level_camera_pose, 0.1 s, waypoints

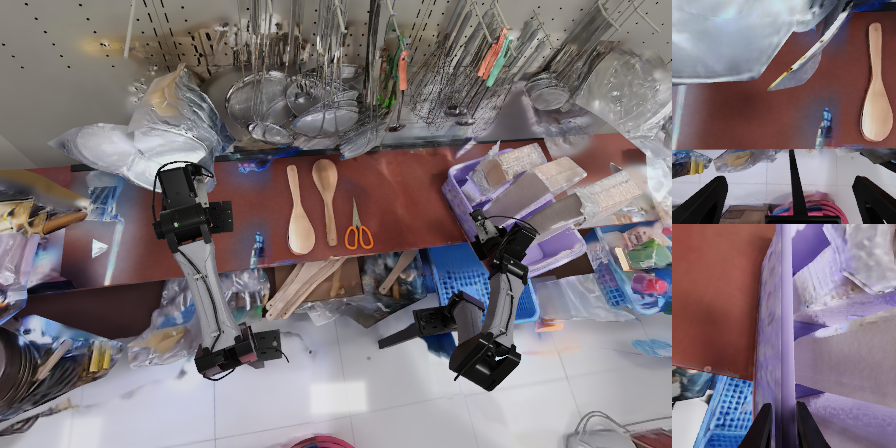R 582 989 423, 15 69 71, 79 -52 34, 19. L -200 822 354, -7 89 45, 99 0 14, 92. Camera 1121, 12 91 39, 99 -13 0
R646747356515569571579448534019 L450706339493589545599500514092

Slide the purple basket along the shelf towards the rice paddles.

R644748355513568572579449534000
